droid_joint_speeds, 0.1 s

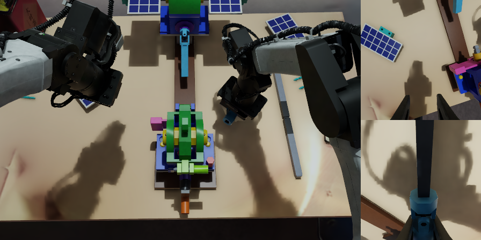R joints 21 144 91 -37 -8 58, 393 -136 48, -5 13 -99, -61 -79 -8, 24. L joints -24 106 69 -34 -1 -4, 370 147 220, 31 -11 -94, -35 -94 0, 36. Camera 12 -7 856, 41 0 -91, -1 -100 -1

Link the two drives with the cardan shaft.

[-0.05, -0.07, -0.15, 0.16, -0.15, -0.33, 1.00, -0.20, 0.25, 0.15, 0.16, -0.23, -0.36, 0.61]
